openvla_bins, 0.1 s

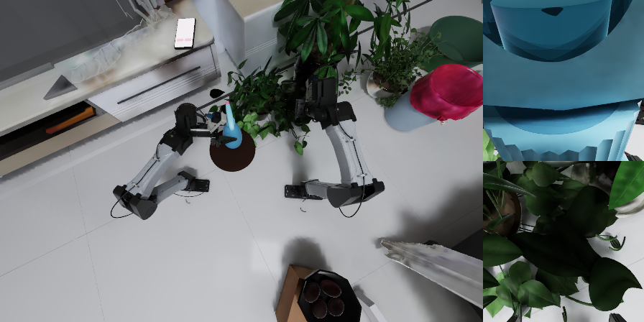R 270 -240 684, 1 -41 91, 100 -5 -3, 57. L -33 -123 640, 98 -1 21, 7 96 -28, 74. Camera 882, -4 -26 -97

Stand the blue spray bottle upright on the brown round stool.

128 128 128 128 128 128 159 126 134 133 127 127 128 189
